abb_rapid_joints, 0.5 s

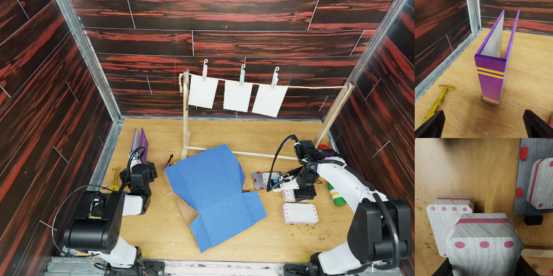R joints 8 90 65 -64 1 -84, 272 -279 101, 1 0 -100, 100 0 1, 57. L joints -1 91 23 41 -26 -8, 376 367 87, 82 41 -41, 42 -91 -7, 91. Camera -101 53 893, 63 2 -78, 3 -100 0
T_ROB_R: MoveAbsJ [8.3,89.7,65.5,-64.2,0.6,-84.2], vmax, fine, tool0;
T_ROB_R: g_MoveTo 57.1;
T_ROB_L: MoveAbsJ [-0.9,90.5,22.8,41.0,-25.9,-8.2], vmax, fine, tool0;
T_ROB_L: g_MoveTo 91.2;

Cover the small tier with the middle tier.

T_ROB_R: MoveAbsJ [12.8,108.4,86.1,-68.3,0.0,-81.5], vmax, fine, tool0;
T_ROB_R: g_MoveTo 53.7;
T_ROB_L: g_MoveTo 91.4;
